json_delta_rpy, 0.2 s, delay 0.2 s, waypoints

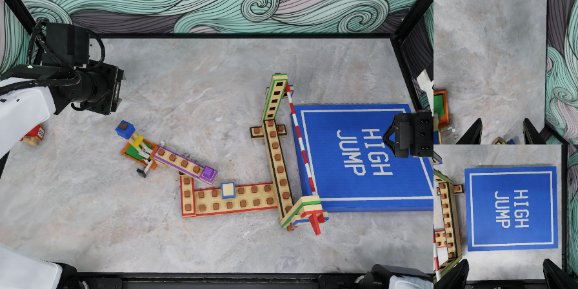R 244 -329 256, 42 0 -91, -1 -100 0, 82. L 429 236 154, 57 -18 -80, 76 -24 60, 46. Camera -3 7 717, 45 0 -89, 0 -100 0

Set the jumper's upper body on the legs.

{"right": {"position": {"x": -0.3, "y": 0.7, "z": 0.3}, "rotation": {"roll": -0.1, "pitch": 0.1, "yaw": 0.0}}, "left": {"position": {"x": -6.3, "y": 60.6, "z": -13.8}, "rotation": {"roll": 7.0, "pitch": 9.2, "yaw": 5.1}, "grip": 0.50}}
